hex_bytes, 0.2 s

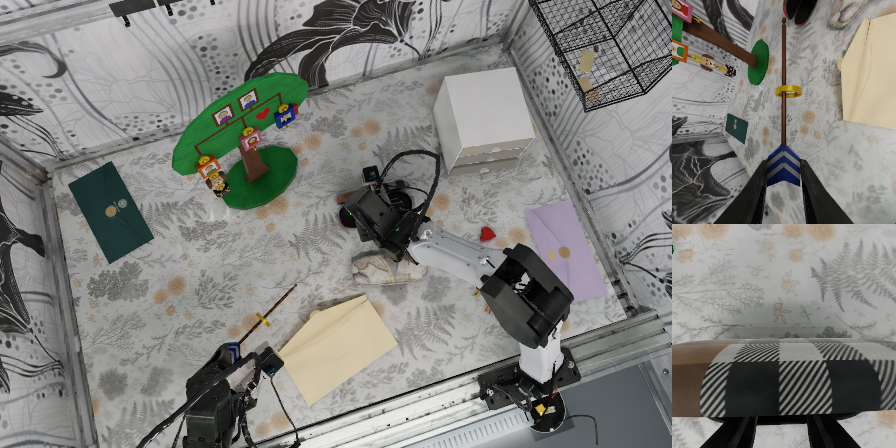R 86 1089 350, -9 84 53, 97 -4 23, 45. L -182 921 35, -2 71 70, 59 58 -57, 31. Camera 1112, 0 96 28, 100 0 0

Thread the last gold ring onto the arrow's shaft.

8038068018067FB806809800800800800800800FFF
